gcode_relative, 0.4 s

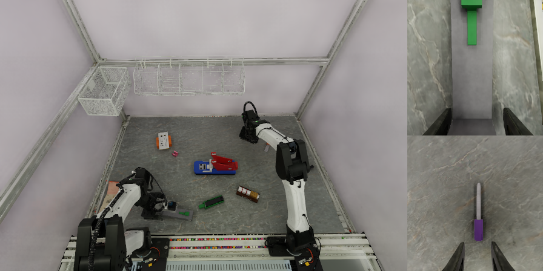R 544 -199 38, 45 -8 -89, -40 -91 -12, 32. L 137 246 27, -7 -37 -93, -99 17 1, 59. Camera -118 54 881, 63 0 -78, -1 -100 -1

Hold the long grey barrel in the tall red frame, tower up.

T1 G91 G1 X0.0 Y0.0 Z0.0 A0.0 B0.0 C0.0 S32.3
T2 G91 G1 X-2.1 Y-1.6 Z-2.9 A0.0 B0.1 C-0.2 S58.0
